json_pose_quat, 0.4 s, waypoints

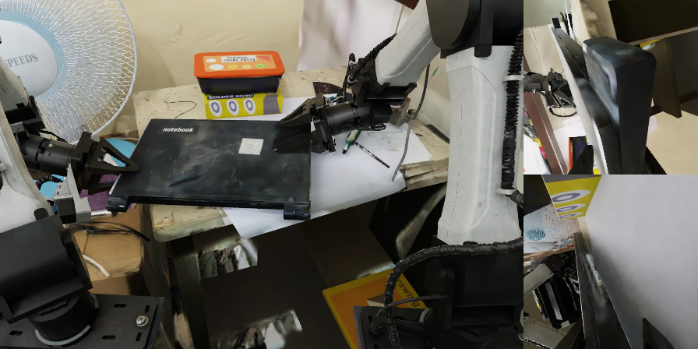R 388 -40 29, 4 92 -38, -15 -37 -92, 44. L 267 240 10, 9 -94 -34, 13 35 -93, 35. Camera -196 0 439, 74 1 -67, 3 -100 3
{"right": {"position": [0.388, -0.040, 0.029], "rotation": [0.556, -0.828, 0.074, 0.027], "gripper": 0.044}, "left": {"position": [0.267, 0.240, 0.010], "rotation": [0.073, 0.029, 0.818, -0.570], "gripper": 0.035}}

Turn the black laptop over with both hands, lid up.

{"right": {"position": [0.401, -0.027, 0.029], "rotation": [0.546, -0.836, 0.048, -0.008], "gripper": 0.043}, "left": {"position": [0.283, 0.240, 0.024], "rotation": [0.116, -0.002, 0.799, -0.590], "gripper": 0.034}}
